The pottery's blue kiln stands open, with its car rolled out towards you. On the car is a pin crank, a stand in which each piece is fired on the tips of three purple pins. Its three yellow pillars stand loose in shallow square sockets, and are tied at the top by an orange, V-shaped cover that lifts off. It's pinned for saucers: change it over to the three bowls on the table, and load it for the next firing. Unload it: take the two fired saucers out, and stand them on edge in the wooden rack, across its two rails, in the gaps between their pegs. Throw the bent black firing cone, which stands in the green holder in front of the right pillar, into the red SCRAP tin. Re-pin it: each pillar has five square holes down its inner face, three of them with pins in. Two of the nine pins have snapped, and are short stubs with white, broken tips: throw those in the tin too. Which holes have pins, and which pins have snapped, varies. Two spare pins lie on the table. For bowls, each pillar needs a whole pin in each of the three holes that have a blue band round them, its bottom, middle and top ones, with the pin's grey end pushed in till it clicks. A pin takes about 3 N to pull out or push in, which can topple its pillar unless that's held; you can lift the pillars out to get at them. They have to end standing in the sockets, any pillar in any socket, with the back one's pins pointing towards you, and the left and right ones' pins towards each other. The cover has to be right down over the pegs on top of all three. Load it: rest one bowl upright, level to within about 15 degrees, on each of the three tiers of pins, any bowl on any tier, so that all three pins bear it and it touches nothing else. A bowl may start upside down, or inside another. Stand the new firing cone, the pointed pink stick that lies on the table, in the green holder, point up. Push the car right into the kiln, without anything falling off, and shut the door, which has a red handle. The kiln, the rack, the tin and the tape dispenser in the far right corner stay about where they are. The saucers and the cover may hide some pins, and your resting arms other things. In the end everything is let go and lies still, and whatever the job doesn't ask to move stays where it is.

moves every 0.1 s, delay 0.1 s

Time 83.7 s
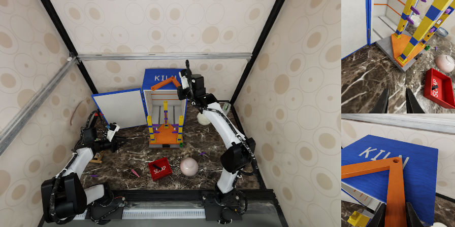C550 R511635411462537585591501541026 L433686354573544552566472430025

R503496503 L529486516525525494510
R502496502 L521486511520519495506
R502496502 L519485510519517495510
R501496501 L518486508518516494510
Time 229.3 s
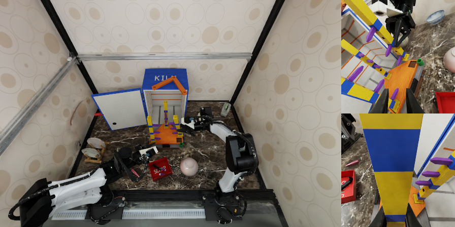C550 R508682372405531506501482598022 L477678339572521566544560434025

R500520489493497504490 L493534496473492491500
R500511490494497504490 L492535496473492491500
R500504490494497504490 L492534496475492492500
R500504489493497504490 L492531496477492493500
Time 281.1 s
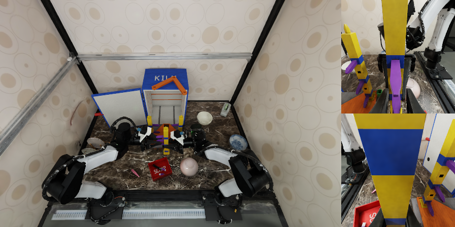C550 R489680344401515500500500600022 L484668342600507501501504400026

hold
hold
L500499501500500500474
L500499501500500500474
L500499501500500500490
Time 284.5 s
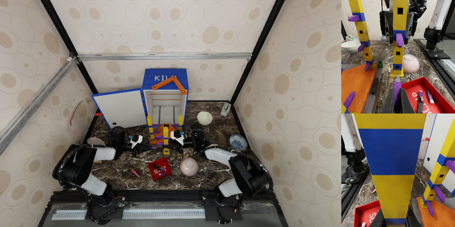C550 R489680344401515500500500600022 L468691344599511500500502400009

L512514496
L515505498
L513503499
L510504499499497500491
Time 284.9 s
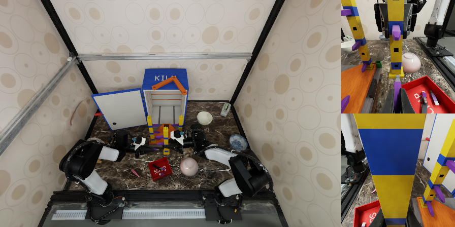C550 R489680344401515500500500600022 L473695343599512499498505400009

L505505499498497501491
L504505499498497501491
L505505498498497501491
L507506498498497501491
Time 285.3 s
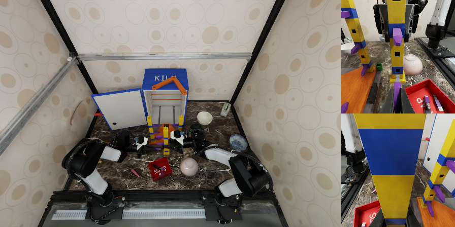C550 R489680344401515500500500600022 L475694343599511499499506400009

L508506498497497501491
L504506498497497501491
L501505499498497501491
L499506499498497501491
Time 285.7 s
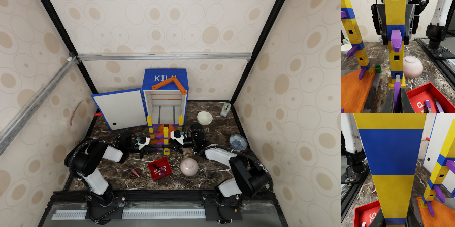C550 R489680344401515500500500600022 L478694343599511499499506400009

L499506498498498502491
L499507497497498502491
L498507497497498502491
L498506497497498501491
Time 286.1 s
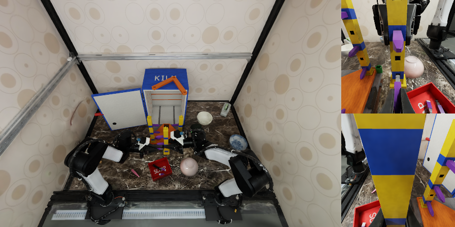C550 R489680344401515500500500600022 L478694343599511500499506400009

L498506497498498501491
L498506497498498502491
L498507497497498502491
L498507497497498502491
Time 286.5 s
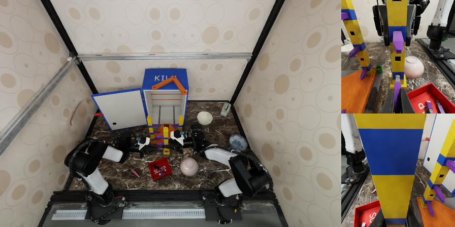C550 R489680344401515500500500600022 L478694344599511500499506400009

L498506497497498502491
L498506497498498502491
L498506497498498502491
L498506497498498501491
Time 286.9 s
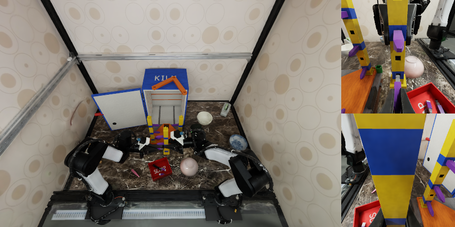C550 R489680344401515500500500600022 L478694344599511500499506400009

L498506497
L498506497
L498507497498499502491
L498507497497499502491
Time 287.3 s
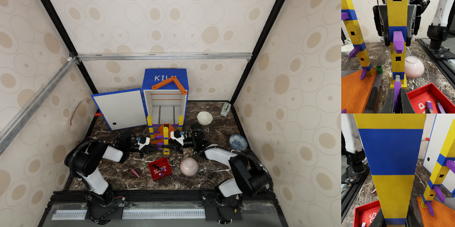C550 R489680344401515500500500600022 L478694344599510500500507400009

L498507497497498502491
L498506497498498501491
L498506497
L498506497
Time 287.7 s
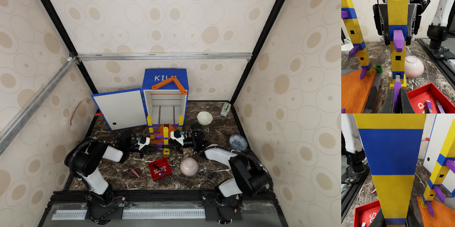C550 R489680344401515500500500600022 L478694344599511500500506400009

L498507497497499502491
L498507497497499502491
L498507496497499502491
L498506497498498501491
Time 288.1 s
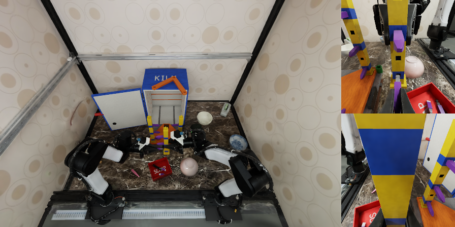C550 R489680344401515500500500600022 L478694344599511500500506400009

L498506497
L498506497
L498507497497499502491
L498507496497499502491
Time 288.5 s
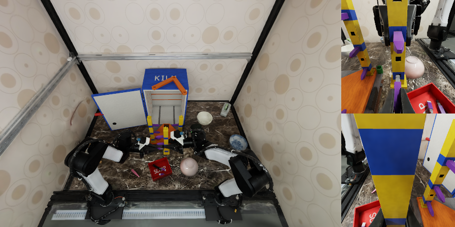C550 R489680344401515500500500600022 L478694344599510500500507400009

L498507496497498502491
L498506497497499502491
L498506497498498501491
L498506497498499501491
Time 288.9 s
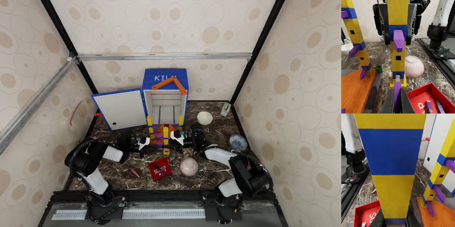C550 R489680344401515500500500600022 L478694344599511500500506400009

L498505497
L498506497498499502491
L498506497498498502491
L498506497498499501491
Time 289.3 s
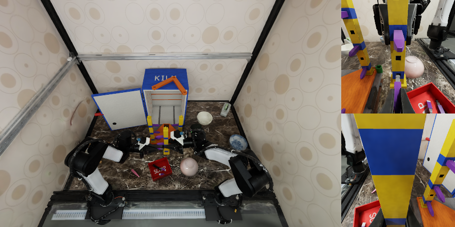C550 R489680344401515500500500600022 L478694344599511500500506400009

L498505497
L498505497
L498505497
L498505497
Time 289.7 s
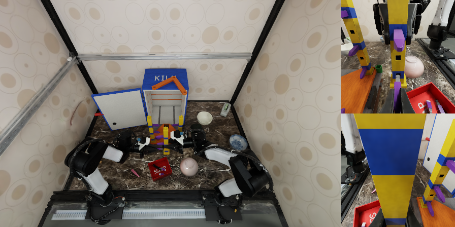C550 R489680344401515500500500600022 L478694344599511500500506400009

L498505497
L499505498
L499503499
L499502500
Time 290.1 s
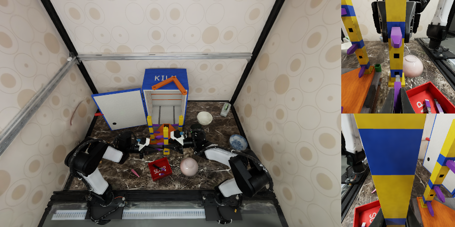C550 R489680344401515500500500600022 L478695343599511500500505400009

hold
hold
hold
hold
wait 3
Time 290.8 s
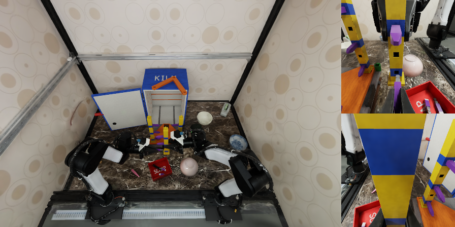C550 R489680344401515500500500600022 L478696343599511500500504400009

hold
L502500500499499500491
L504501501
L506501501
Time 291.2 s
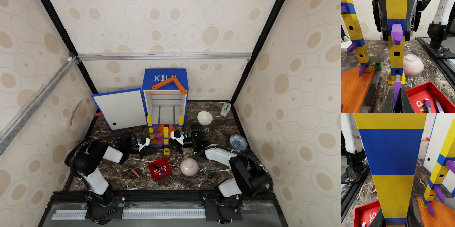C550 R489680344401515500500500600022 L477696343599512501501504400009

L507501501499499500491
L506500501
L504499501
L503499501
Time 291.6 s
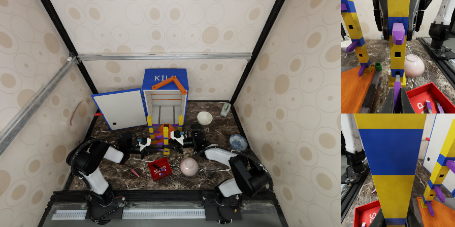C550 R489680344401515500500500600022 L479696343599512502502504400009

L502500500
L502500500
L502500499
L502500499
L502500499
L502500499
L502500499
L502500499
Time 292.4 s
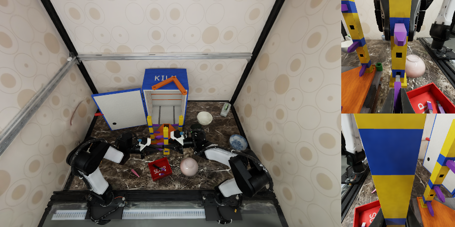C550 R489680344401515500500500600022 L479696343599512503503504400009

hold
hold
hold
hold
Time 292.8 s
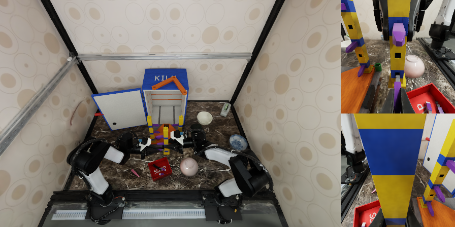C550 R489680344401515500500500600022 L479696343599512502502503400009

L501499501
L503499501501500499491
L504499501
L504499501
L504498502501501499491
L504498502
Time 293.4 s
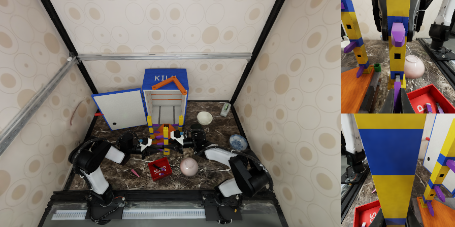C550 R489680344401515500500500600022 L480697343599511502502503400009

L507498502
L509498501501501499491
L508498501
L507498501
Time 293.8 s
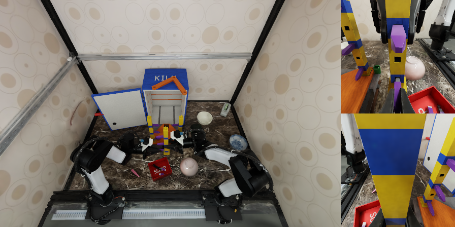C550 R489680344401515500500501600022 L482697343599511502501504400009

L508497501
L508498501
L510498501
L510498501
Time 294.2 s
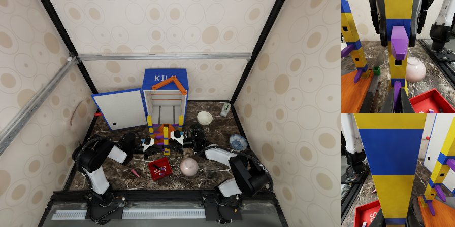C550 R489680344401515500500501600022 L484697343599511502501504400009

L509497501
R499498500 L508497500
R498497499 L507496500
R498497499 L506496499
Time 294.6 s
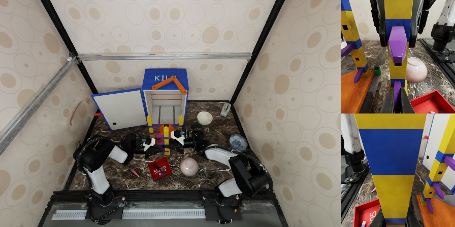C550 R489681344401516501502501600022 L485697343599511503502503400009

R498497498 L506496499
R498497498 L506496499
R498497498 L506496499
R498497498 L506496499
R498497498 L506495499
R498497498 L504498499501501499491
R498497498 L502500499500501500491
R498497498 L501500499
R498496498 L501500498500501500517
R498496498 L501500498500501500517
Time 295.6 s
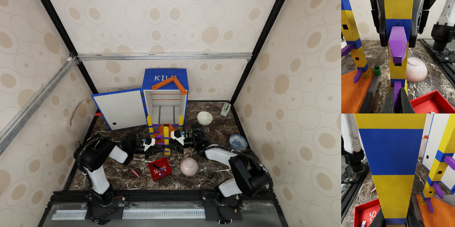C550 R489681344401516502502502600022 L485697343599511503502503400010

R498497498 L501500498500501500514
R499498499
hold
hold
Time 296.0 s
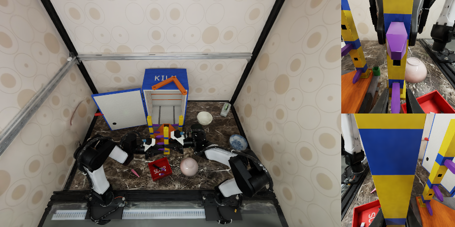C550 R489680344401515501501499600022 L485697343599511502502503400025

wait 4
L488498500
L475497500
L462495499500500502500
L455491498501500503500
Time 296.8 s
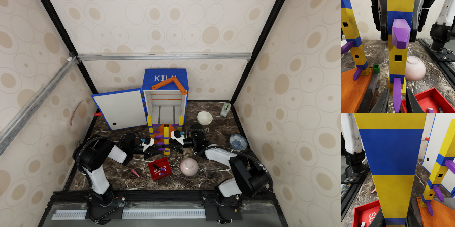C550 R489680344401515501501500600022 L481697344599512503503501400025

L466492494501502503500
L467494490499503505500
L464495490496503507500
L466492492497502507500
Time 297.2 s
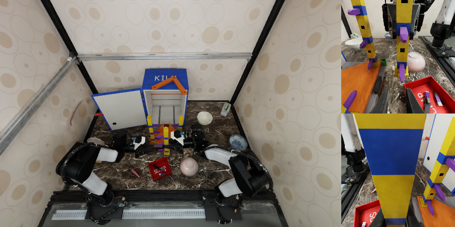C550 R489680344401515501501501600022 L470694345599515506505504400025

R499497502499500500490 L474479491497502508500
R499496504 L484474485494503509500
R499496504 L496465484494504508508
R500499502 L504462486495503509508
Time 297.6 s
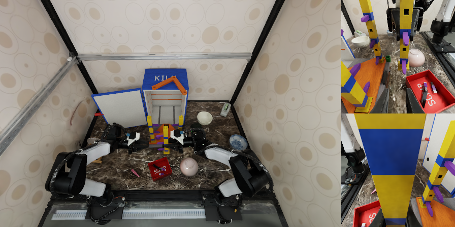C550 R489679344401515500501500600022 L463687346597522506505507400025

R501502501 L508466488494501509500
R501503501 L512465489494500509505
R501503501 L511463492495499509505
R501503501 L511462495495499509500
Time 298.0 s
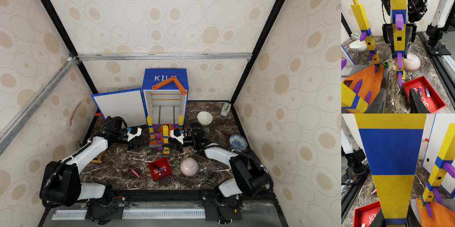C550 R488678345401515500500500600022 L466672345596529503501507400035

R501503501 L510461497495498509500
R501502501 L510463496495498510500
R501503501 L509467495494498510500
R501503501 L505479495494498508500
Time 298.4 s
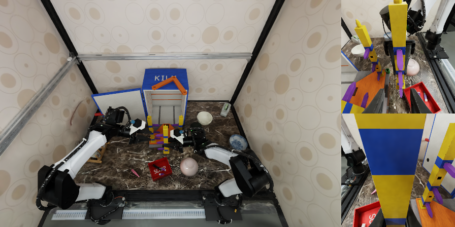C550 R488678345401515500500500600022 L471658345593536502499509400037

R501503501 L503486496493497507508
R501503501 L502490497493497507508
R501502501 L503486498495498506505
R501502501 L503485498497498505500
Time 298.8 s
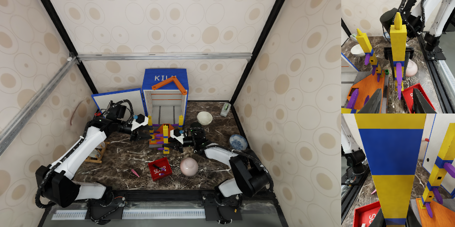C550 R488678345401515500500500600022 L474651344591541502499507400044

R501502501 L501489497497498504500
R501503501 L501492497496499504500
R501502501 L500492498497499504500
R501502501 L501491498497499504500
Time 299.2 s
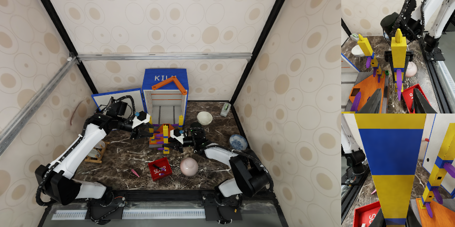C550 R488678345401515500500500600022 L475647344590543502499506400045

R501502501 L501491497498499503500
R501502501 L500492497498499503500
R501502501 L499495498498499502500
R500502501 L498497498
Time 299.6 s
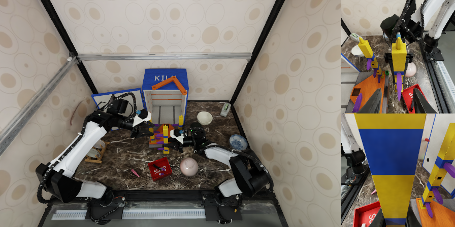C550 R488678345401515500500500600022 L476644344589545501499506400045

R500502500 L498498498
R500502500 L499498498
L499498499
R500502500 L499498499
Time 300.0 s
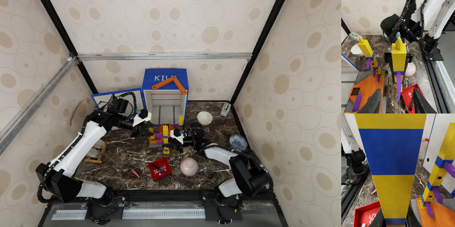C550 R488678345401515500500501600022 L476645344589546501499505400045

L499497499
L499497499
L499497499
L499497499
L499497499
L499497498
L499499498
hold
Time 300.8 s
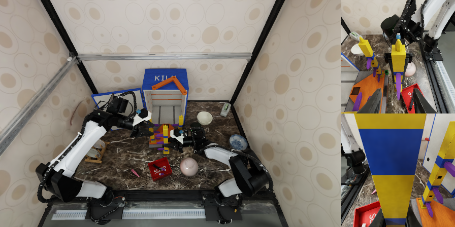C550 R488679345401515500500501600022 L476644344589546501499504400045

hold
hold
L506502499
L513505499
L519508500
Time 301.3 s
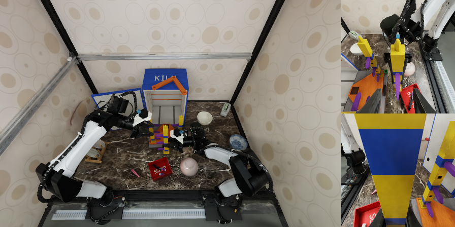C550 R488679345401515500500501600022 L477644344588547501499503400045

L520511502
L520513504
L520512506
L514510507
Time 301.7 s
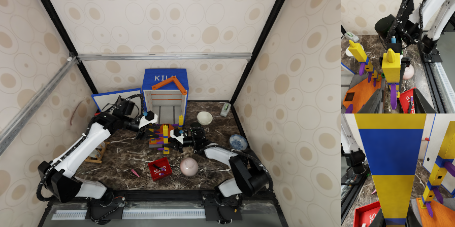C550 R488679345401515500500501600022 L483646342588547499498503400045

L513509508501498498500
L513510507
L514510505
L511508505
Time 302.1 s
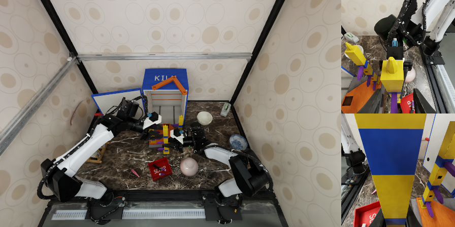C550 R488679345401515500500501600022 L487648342589546500498503400045

L508507505
L508507505
L509509504
L510509504
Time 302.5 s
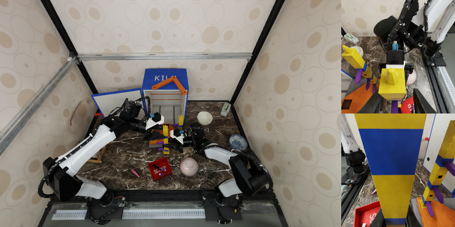C550 R488679345401515500500501600022 L489649343589546501499503400045

L509510504
L507509504
L504507504
L502506504
